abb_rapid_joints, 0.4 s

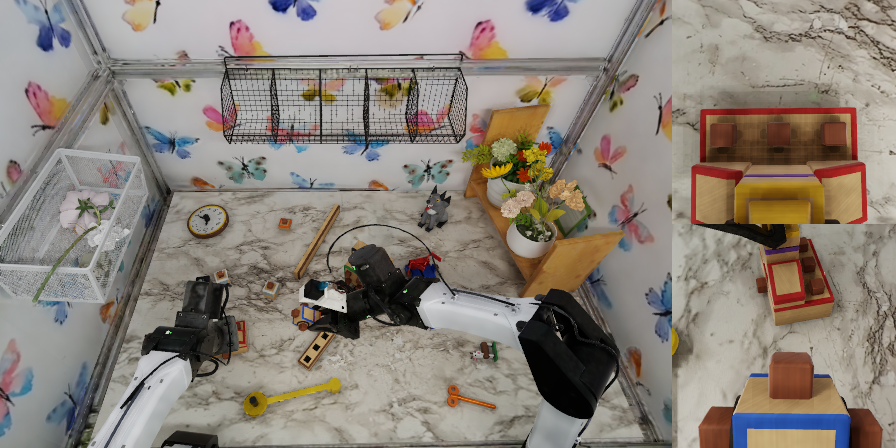R joints 44 104 67 -6 -34 -28, 256 105 126, 1 82 -57, 100 -1 0, 31. L joints -7 57 35 -40 -8 -16, 241 304 96, 49 9 -87, 20 -98 1, 31. Camera -120 62 867, 65 0 -76, -1 -100 0
T_ROB_R: MoveAbsJ [43.5,104.2,67.2,-5.9,-33.8,-27.8], vmax, fine, tool0;
T_ROB_R: g_MoveTo 30.7;
T_ROB_L: MoveAbsJ [-6.9,57.2,35.4,-39.9,-7.5,-16.0], vmax, fine, tool0;
T_ROB_L: g_MoveTo 30.6;

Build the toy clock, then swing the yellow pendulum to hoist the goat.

T_ROB_R: g_MoveTo 15.1;
T_ROB_L: MoveAbsJ [-7.0,57.4,34.4,-38.8,-7.8,-16.5], vmax, fine, tool0;
T_ROB_L: g_MoveTo 15.3;
